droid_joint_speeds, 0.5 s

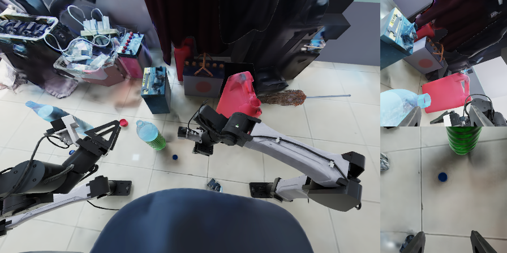R joints 57 102 94 -59 -17 -20, 181 -21 193, -6 47 -88, 98 -13 -14, 56. L joints -66 35 50 -24 -37 -69, 194 230 369, 88 -46 -13, -11 -46 88, 57. Camera 51 -4 725, 38 1 -92, 1 -100 -1

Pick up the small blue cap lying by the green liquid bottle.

[0.05, 0.31, -0.03, 0.28, -0.12, -0.40, 0.47, -0.22, 0.00, -0.23, 0.59, -0.25, -0.04, 0.38]
